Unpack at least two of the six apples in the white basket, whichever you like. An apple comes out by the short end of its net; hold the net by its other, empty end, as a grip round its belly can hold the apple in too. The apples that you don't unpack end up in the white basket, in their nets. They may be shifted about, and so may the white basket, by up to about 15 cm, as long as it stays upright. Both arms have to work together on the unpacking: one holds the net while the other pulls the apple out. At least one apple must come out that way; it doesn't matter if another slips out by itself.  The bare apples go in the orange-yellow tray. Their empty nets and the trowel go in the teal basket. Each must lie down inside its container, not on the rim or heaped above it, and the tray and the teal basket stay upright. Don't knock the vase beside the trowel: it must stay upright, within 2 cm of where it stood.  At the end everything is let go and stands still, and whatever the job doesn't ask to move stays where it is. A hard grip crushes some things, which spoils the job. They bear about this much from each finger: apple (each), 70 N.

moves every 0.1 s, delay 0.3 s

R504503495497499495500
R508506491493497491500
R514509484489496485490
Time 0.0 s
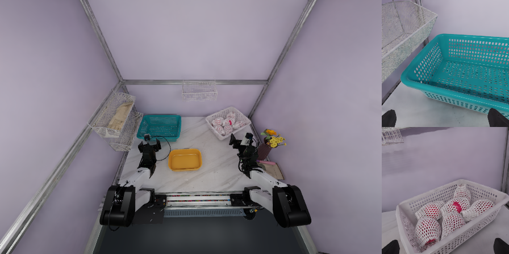C549 R586665372504504600599514496096 L422680367470520593595509529096

R515511481486494481490
R513517480483492479489
R511520480481490478494
R510517481481489477490
R509514480482488477493
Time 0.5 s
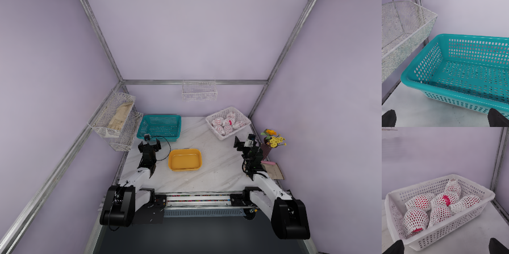C549 R592666367505512599600501495085 L422680367470520593595509529096

R509513479482488477491
R509513478482488478494
R509513478482488478491
R510512477483488478493
R510511477483488477490
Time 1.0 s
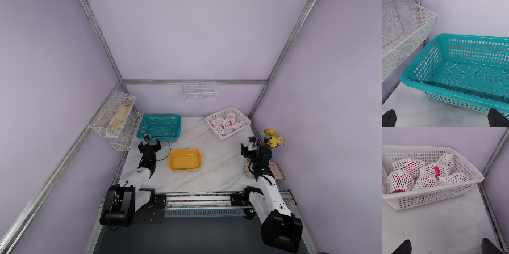C549 R600672360504534594597475505070 L422680367470520593595509529096

R511510477483488477494
R511508477484488477491
R513508477484489478493
R513509477484489478490
R514509477483489478494
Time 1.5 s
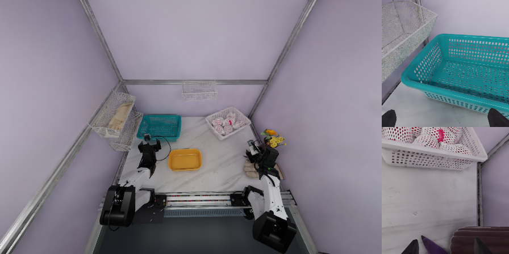C549 R606678352508553584586453521055 L422680367470520593595509529096

R517508478483490477491
R519507478483490476494
R522509480483491477493
R524510482483491477495
R528510485483491477500
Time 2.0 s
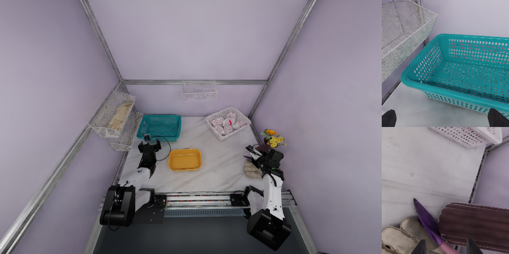C549 R612682344515566573568439540040 L422680367470520593595509529096

R530510488484491476500
R533510491484491476500
R534509494485492476500
R527505497489494481500
R524505498491494483500
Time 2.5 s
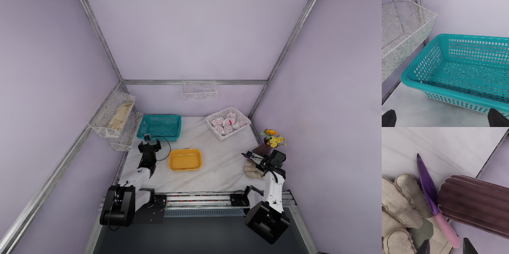C549 R620689338528575559547435560034 L422680367470520593595509529096

R522505497492495485500
R522506497492496486500
R519506498493496488500
R516504499494497489500
R514502499495497490500
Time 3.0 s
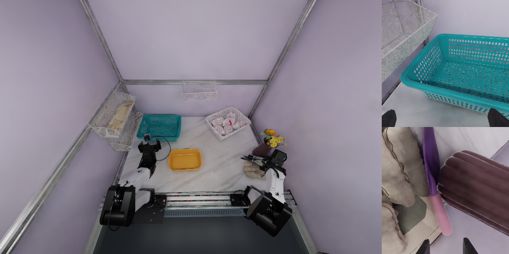C549 R629694336539577550529438573034 L422680367470520593595509529096

R513502499496498492500
R512503498496498492500
R512504498496498493500
R510503498496498494500
R508501499497499496500
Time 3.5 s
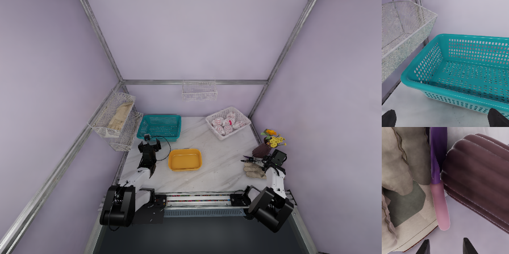C549 R634696336545576546520441578034 L422680367470520593595509529096

R505500499499500497500
R503499499
R502499499
R502500499
hold
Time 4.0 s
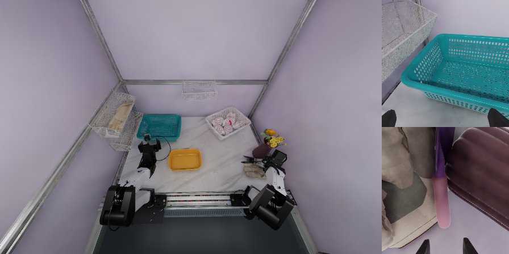C549 R636697336548575545516442580034 L422680367470520593595509529096

R507508501500500502500
R513516504500499505500
R515521507501499506500
R512519512502497505500
R507508514504496502500
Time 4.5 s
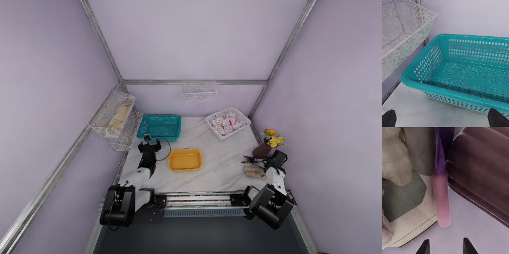C549 R638698335549575544517443580034 L422680367470520593595509529096

R506506514504496501500
R506506513504497500500
R505508512503498500500
R503506509
R502504508
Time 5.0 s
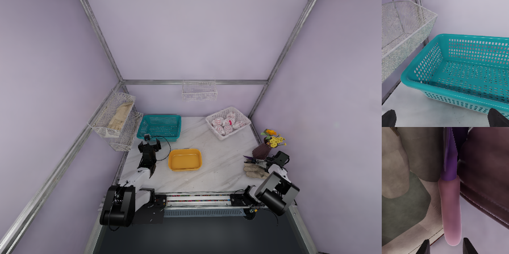C549 R642705337545578543519445581034 L422680367470520593595509529096

R502504507
R502507507
R502508507
R501508507
R500505506
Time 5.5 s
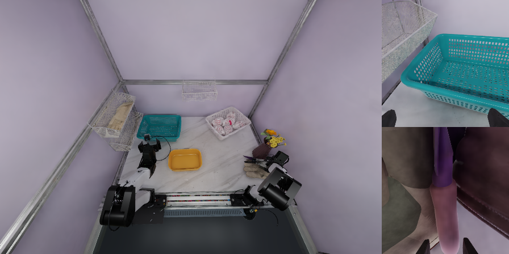C549 R644708339546577544519443580034 L422680367470520593595509529096

R499503505
R497503503
R496504502500498503500
R496504502500498503500
R496504502500498503500
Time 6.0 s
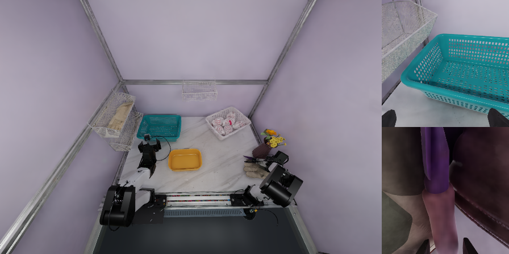C549 R646709341546577545518442580034 L422680367470520593595509529096

R497503502500499503492
R497502501500499502492
R498501501500500501484
R499500500500500501484
R499500500500500501487
R500500500500500500488
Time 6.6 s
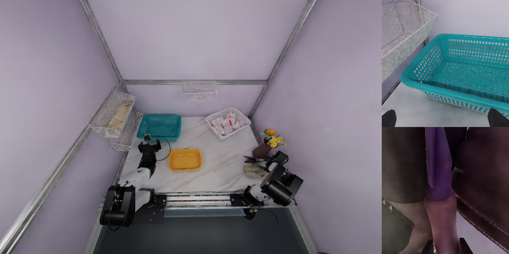C549 R645710341544577545518443580024 L422680367470520593595509529096

R500500499500500500492
R501500499499501500492
R500500499499501500492
hold
hold
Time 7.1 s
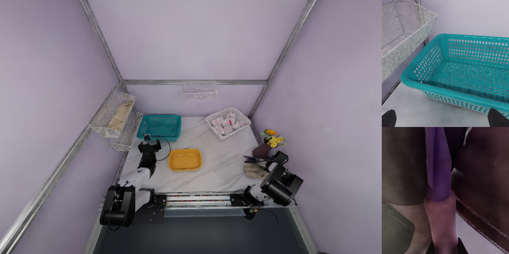C549 R645710341544577546518443580020 L422680367470520593595509529096

hold
hold
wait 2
R502486494
R502472489
R502470490
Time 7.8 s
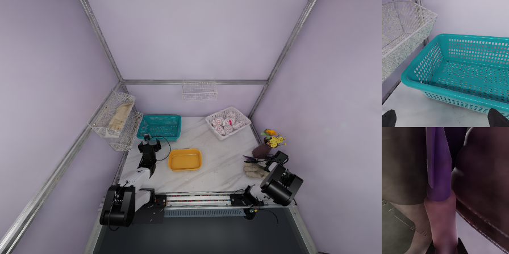C549 R645710341543578545518443580020 L422680367470520593595509529096

R492466493501499501490
R479468495500497504490
R477475496500497505490
R470477499500498506490
R463482502499499508490
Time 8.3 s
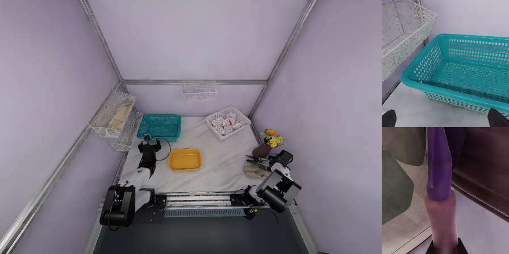C549 R645702337544579543521445580019 L422680367470520593595509529096

R457482503498499510490
R458480502498501510490
R459480500498503510490
R458482500498504511490
R458483500497504512490
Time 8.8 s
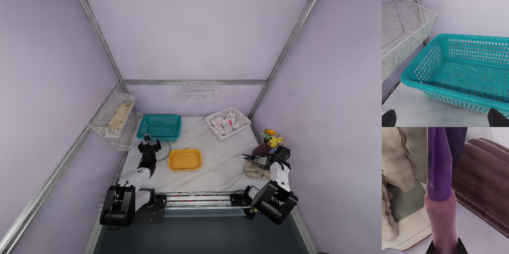C549 R632694337536584541523449583019 L422680367470520593595509529096

R459483501497505513490
R459484504496505514490
R459487506495505516490
R459490509494505518490 L509498502499505497500
R459490511494505519490 L519497505499510494500
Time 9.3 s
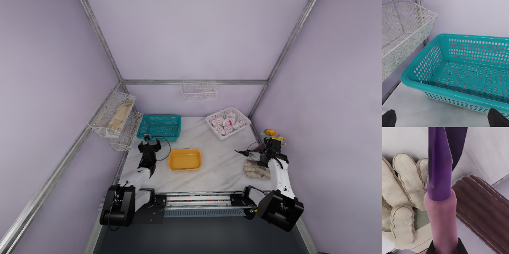C549 R616686339525589537529456585019 L422680367470520593595509529096

R457490514495505521490 L530493508499516490494
R456490515495504522490 L539488511499521487494
R455490516495504523490 L545484513499524485493
R453490516495503524490 L548485512499525484500
R452489516495503524490 L549487511498526484494
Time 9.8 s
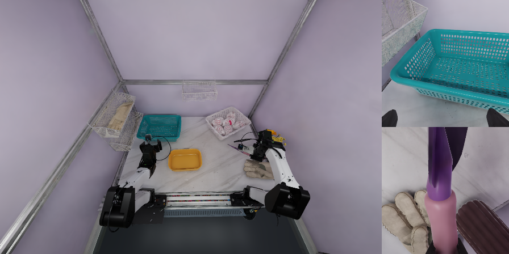C549 R602683344509596528539471587019 L426681368478525594598505521092

R451488516495503525490 L550489510497526484495
R451487516494503525490 L550489510497526484494
R450487516494502525490 L550488510497526484500
R450488516494502524490 L550487509498527484494
R450488516494502524490 L550485509498527484500
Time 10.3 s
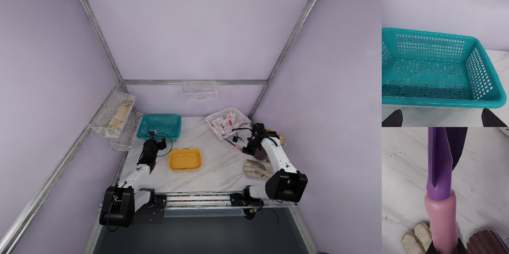C549 R588680351487597520548489587019 L442677373510528595599488493082

R450488516495502524490 L551483508499527483494
R450488516495502524490 L551480508500527483500
R450489517495501523490 L550478508500527483494
R450488518495501522490 L549476508501527483500
R450489518496501522490 L549475507502526483494
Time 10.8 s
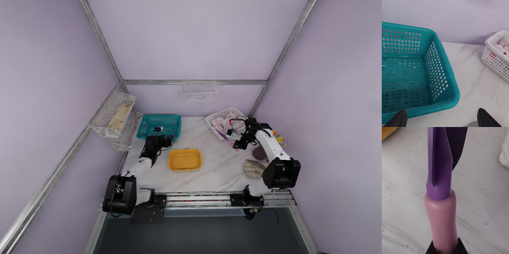C549 R573678358466593512552508585019 L459677376543529586589469467074

R450488518496502522490 L549475506502526483500
R450488520497502522490 L548475505502527483495
R450487522498501521490 L547474506502527483500
R450487523498501521490 L546473505502527483494
R450486522498501522490 L546474503501527483495
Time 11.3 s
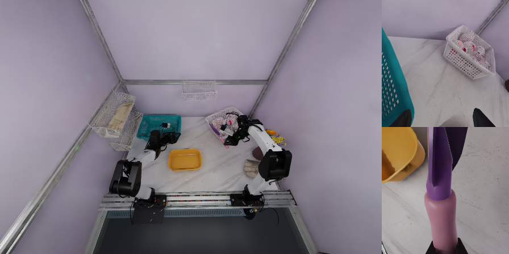C549 R558678364448585506551525582019 L476675380570522568568451445065

R451486522498501522490 L546475502501527483494
R451486522498501522490 L544476502501526483500
R451485522498500522490 L540477501501524485495
R451484522498500522490 L535478500501522487500
R463484517500500518490 L522480497502516490500
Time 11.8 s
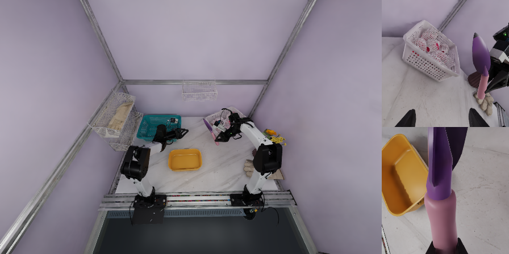C549 R543677371434575502548539578019 L494671384590507543538438431056

R466484515500500517490 L512484496503510494500
R468483514501499517490 L505488495503506497500
R467484515501498517490 L503491498503504498500
R472486511502498514490 L503493499502502498500
R475486510502498513490 L503493500502502499500
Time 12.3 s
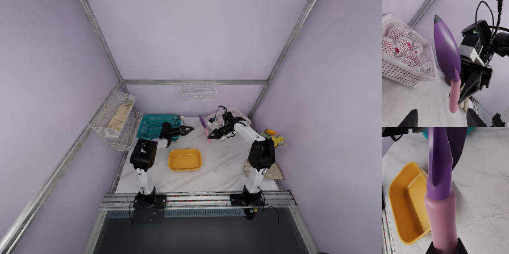C549 R531677377424565501544550574019 L504667385597495525516433427052

R478485509502498512490 L503496501
R479486508502497512490 L502498501
R479488507502497511490
R480488506503497511490 L501503500
R480487506503497511490
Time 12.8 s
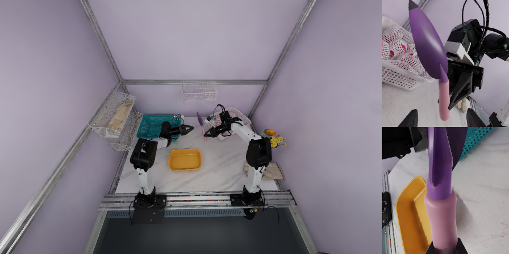C549 R524676380419558501541556572019 L504664385597493522513435425052

R481487506503496511490
R483489505503496510490
R486490504504496509490
R488488503505496508490
R489488502505496507490
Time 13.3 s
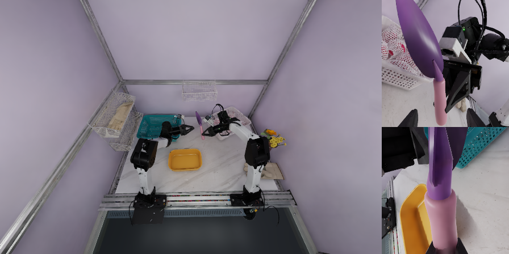C549 R521676382416554501539559570019 L505665384597493522512435425052

R490489501504496507490
R490489500504496507490
R491490501504496506490
R494493501503498504490
R497496501502499502490
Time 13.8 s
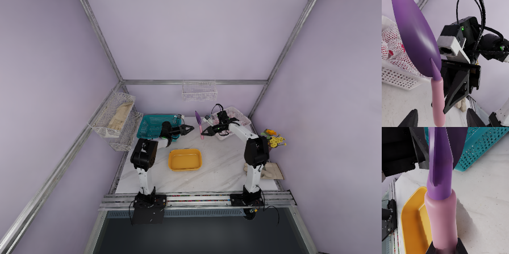C549 R519675383414552501537560571019 L505665384597493522512435425052

hold
hold
hold
R501502499
hold
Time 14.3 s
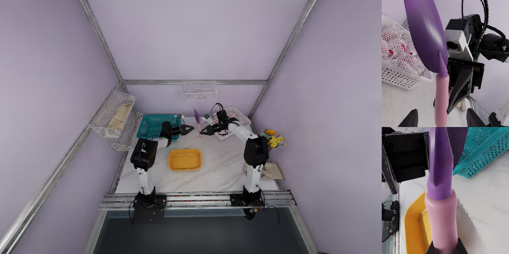C549 R517673383412547500532559574019 L505665384597494522512434426052

hold
hold
hold
R501502499
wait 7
L511501502500499498500
L521503503499498497500
L521502504499498497500
L520497506500497497494
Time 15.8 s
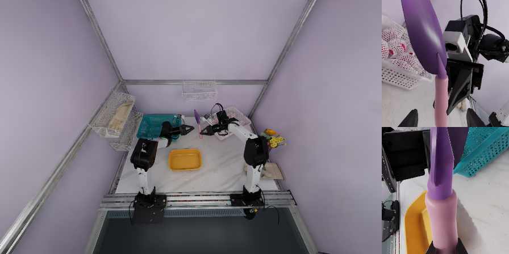C549 R517673383412548500532560573019 L505665384597494522512434425052

L515491509501496497493
L514490509502496497500
L511492507501497498500
L509494506
L508494506
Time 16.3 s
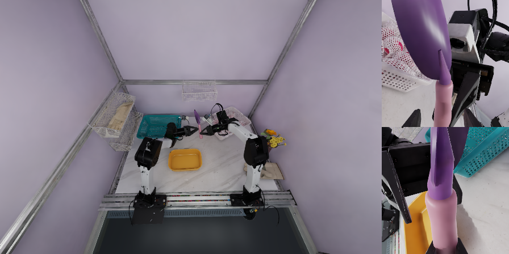C549 R517674383412548500533560573019 L513668385597493522512433427046

L508495506
L509497505
L509498505
L508498505
L505498505
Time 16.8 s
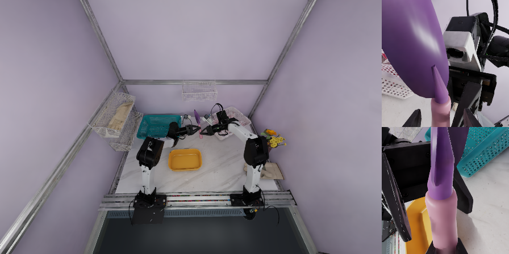C549 R517674383412548500533559573019 L517666386597492523512434426046

L502498504
L501498504
L501498503
L500498503
L500498503
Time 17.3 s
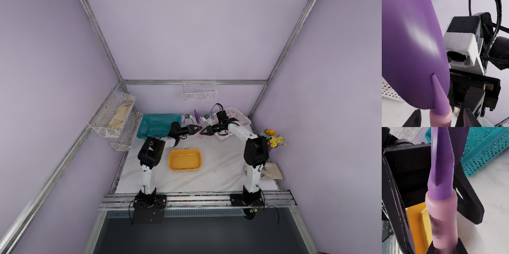C549 R517674383412548500533559573019 L519666387597492523512434426046

L501498502499499499492
L501499501499500499492
L500500500499500499484
L500499500500500499484
L500498500500500499484
L500498500501500500485
L500498499501500500487
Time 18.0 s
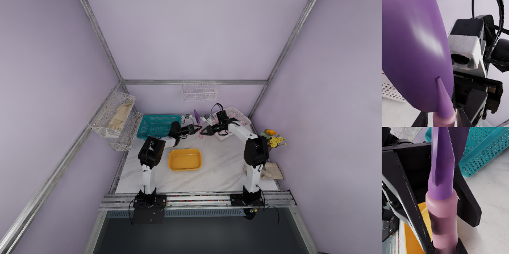C549 R517674383412548500533559573019 L519666387597492524513433427029

L500498500501500500488
L500498500501500500492
L500498500501500500492
L500498500501500500492
hold
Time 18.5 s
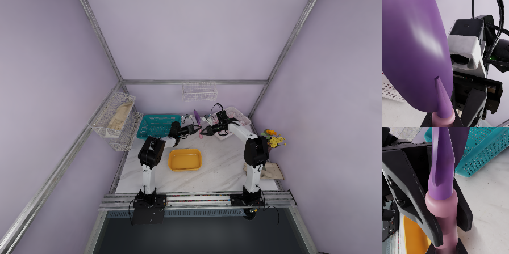C549 R517674383412548501533560573019 L519666387597492524513433427019

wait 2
R500499500500499500524
R500499500500499500524
R500499500500499500516
hold
R499498501
